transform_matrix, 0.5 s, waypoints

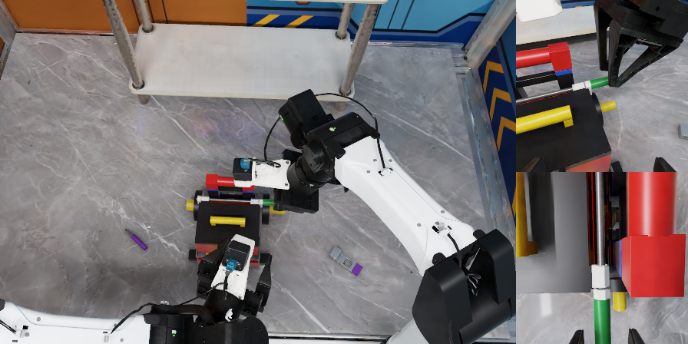R 271 -89 132, 0 35 -94, 100 -4 -2, 31. L 162 -34 146, 88 -32 -34, -34 -94 0, 73. Camera -43 -40 890, 43 -1 -90, 2 -100 2
right matrix: 0.042 0.999 -0.004 0.271 0.936 -0.037 0.349 -0.089 0.348 -0.019 -0.937 0.132; gripper: 0.031
left matrix: 0.317 -0.343 0.884 0.162 -0.118 -0.939 -0.322 -0.034 0.941 -0.002 -0.338 0.146; gripper: 0.073

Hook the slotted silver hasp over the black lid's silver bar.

right matrix: 0.277 0.960 0.030 0.243 0.939 -0.277 0.202 -0.155 0.203 -0.028 -0.979 0.142; gripper: 0.033
left matrix: 0.318 -0.343 0.884 0.162 -0.117 -0.939 -0.323 -0.034 0.941 -0.001 -0.339 0.147; gripper: 0.074
